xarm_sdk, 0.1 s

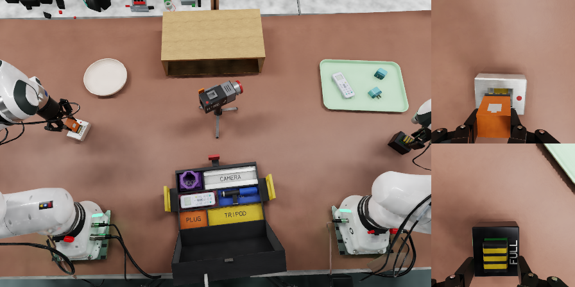R 278 -777 67, 0 0 -100, 74 -67 0, 56. L 371 604 88, -6 -12 -99, 96 -29 -3, 39. Camera -57 17 1048, 33 0 -94, -2 -100 0
right.set_servo_cartesian([277.8, -777.0, 67.0, 179.9, 0.2, 47.8])
right.set_gripper_position(534)
left.set_servo_cartesian([371.1, 603.8, 87.8, -178.6, 7.4, 73.1])
left.set_gripper_position(370)

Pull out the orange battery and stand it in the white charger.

right.set_servo_cartesian([282.8, -772.7, 54.8, 180.0, -0.2, 47.1])
right.set_gripper_position(530)
left.set_servo_cartesian([375.0, 604.5, 80.8, -178.2, 7.2, 72.8])
left.set_gripper_position(4)
